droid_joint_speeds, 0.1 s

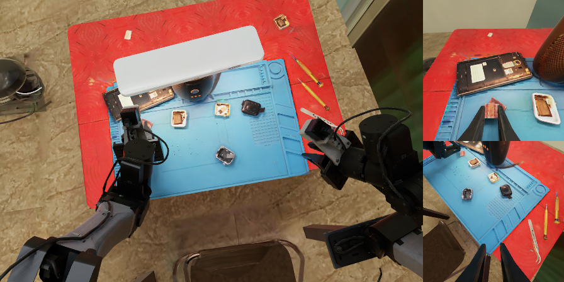R joints 13 48 32 -36 -17 -22, 220 -203 108, 49 42 -76, 65 -76 0, 23. L joints -32 104 36 34 -20 -14, 392 142 30, 84 -12 -53, -14 -99 0, 20. Camera 140 37 817, 22 -6 -97, -27 -96 0

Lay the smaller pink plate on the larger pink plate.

[0.00, 0.00, 0.00, 0.00, 0.00, 0.00, 0.73, -0.02, 0.04, -0.02, 0.07, -0.02, -0.01, 0.83]
